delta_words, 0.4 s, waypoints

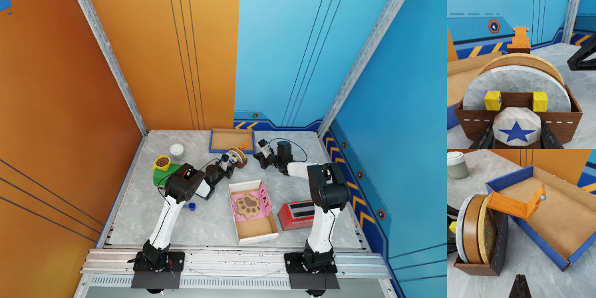R 169 797 610, -68 45 58, 65 2 76, 0. L 46 826 597, 64 6 77, 77 1 -64, 42. Camera 882, 0 77 64, 100 0 0

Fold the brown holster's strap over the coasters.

R left 44 up 6 away 35 tipaway 3 cw 2 tipleft 1 L ccw 1 close 42
